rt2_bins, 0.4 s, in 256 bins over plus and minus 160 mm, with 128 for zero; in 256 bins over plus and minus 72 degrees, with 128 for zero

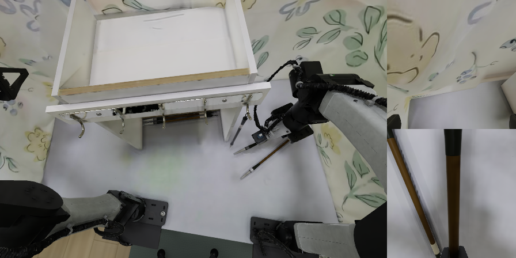R 293 -192 65, -3 2 -100, 84 54 -2, 7. L 276 504 307, 83 1 -55, 1 -100 0, 94. Camera 89 12 614, 31 12 -94, 15 -99 -7

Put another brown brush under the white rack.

0 127 132 128 133 122 124 255 128 128 128 128 128 128 0
